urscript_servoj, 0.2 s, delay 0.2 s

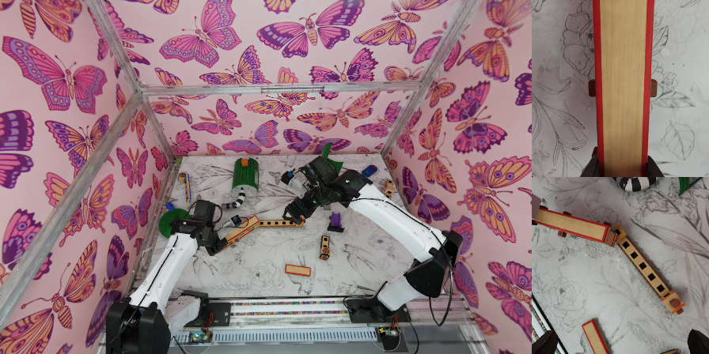R joints 41 93 94 -62 -13 -6, 277 -21 238, 21 49 -85, 78 -61 -15, 93. L joints -10 65 46 -54 8 46, 222 242 100, 26 -19 -95, -83 -55 -12, 31. Camera -105 73 888, 62 0 -78, -2 -100 -1
servoj([0.7129, 1.6196, 1.6417, -1.0758, -0.2239, -0.1017]) # right
rq_move(3) # right
servoj([-0.1660, 1.1278, 0.8024, -0.9478, 0.1375, 0.8113]) # left
rq_move(172) # left

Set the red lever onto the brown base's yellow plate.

servoj([0.6418, 1.5272, 1.7333, -1.3599, -0.1784, -0.0566]) # right
rq_move(1) # right
servoj([-0.2155, 1.1709, 0.8471, -0.8123, 0.2304, 1.0994]) # left
rq_move(255) # left
